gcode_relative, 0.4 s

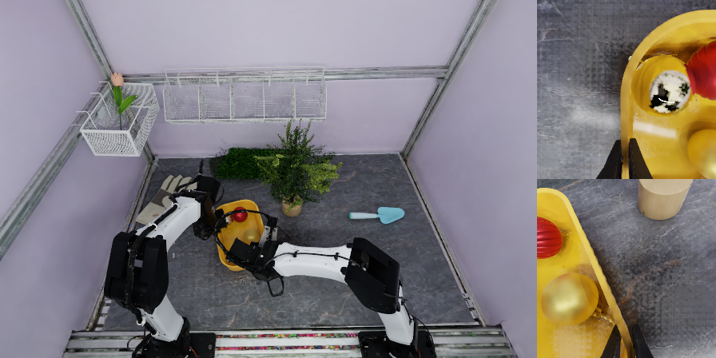R 275 55 60, 69 -7 -72, -20 -97 -10, 12. L 332 230 64, 19 -6 -98, 26 -96 11, 6. Camera -121 46 879, 64 0 -77, -1 -100 -1

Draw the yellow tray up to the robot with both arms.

T1 G91 G1 X-10.5 Y-39.3 Z0.9 A-0.6 B0.4 C12.8 S6.0
T2 G91 G1 X-47.8 Y-32.3 Z1.5 A0.7 B1.8 C5.8 S3.5
